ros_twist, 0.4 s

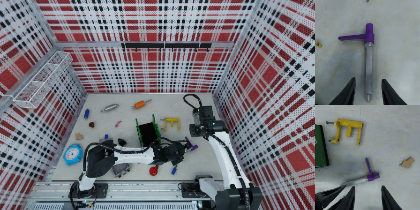R 264 -285 191, 45 6 -89, 12 -99 0, 40. L 184 -209 68, 38 -56 -73, -90 -42 -15, 40. Camera -124 -71 879, 65 0 -76, 0 -100 0

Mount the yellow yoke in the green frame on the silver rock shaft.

right_twist: {linear: {x: -0.019, y: -0.010, z: 0.006}, angular: {x: 0.04, y: -0.03, z: -0.14}}
right_gripper: {position: 0.041}
left_twist: {linear: {x: 0.007, y: -0.015, z: -0.018}, angular: {x: 0.00, y: 0.00, z: 0.00}}
left_gripper: {position: 0.039}
